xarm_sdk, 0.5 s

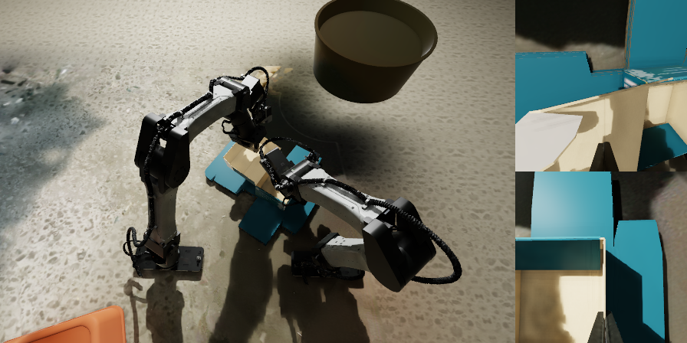R 217 -146 81, 43 -21 -88, -51 -86 -5, 2. L 328 -12 121, -8 -31 -95, -50 -81 30, 0. Camera -166 -41 842, 50 2 -87, 4 -100 0
right.set_servo_cartesian([216.7, -146.0, 81.4, -176.7, -28.5, -32.6])
right.set_gripper_position(14)
left.set_servo_cartesian([327.6, -11.7, 120.7, 162.2, -5.3, -29.7])
left.set_gripper_position(0)

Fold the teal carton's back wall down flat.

right.set_servo_cartesian([210.3, -152.7, 78.4, -179.5, -28.4, -31.3])
right.set_gripper_position(0)
left.set_servo_cartesian([288.1, -80.6, 106.8, 157.4, -5.8, -29.0])
